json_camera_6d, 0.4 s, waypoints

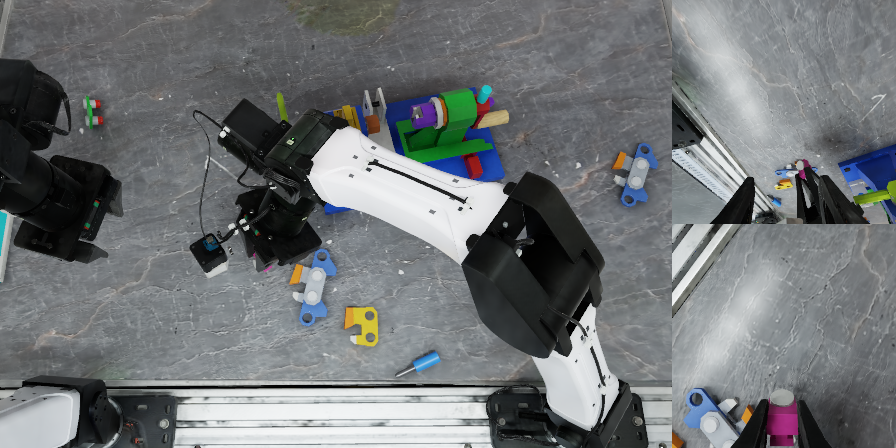R -101 44 771, -39 57 73, -58 -76 29, 21. L -267 8 670, 15 32 94, 27 -92 27, 47. Camera 815, 1 -32 -95
{"right": {"position": [-0.101, 0.044, 0.771], "rotation": [-0.717, 0.313, -0.623, -0.581, -0.762, 0.286], "gripper": 0.021}, "left": {"position": [-0.267, 0.008, 0.670], "rotation": [-0.951, -0.217, 0.222, 0.273, -0.924, 0.269], "gripper": 0.047}}

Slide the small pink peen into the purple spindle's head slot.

{"right": {"position": [-0.049, -0.030, 0.703], "rotation": [-0.736, 0.249, -0.630, -0.499, -0.828, 0.255], "gripper": 0.000}, "left": {"position": [-0.267, 0.009, 0.670], "rotation": [-0.951, -0.217, 0.221, 0.273, -0.924, 0.269], "gripper": 0.047}}
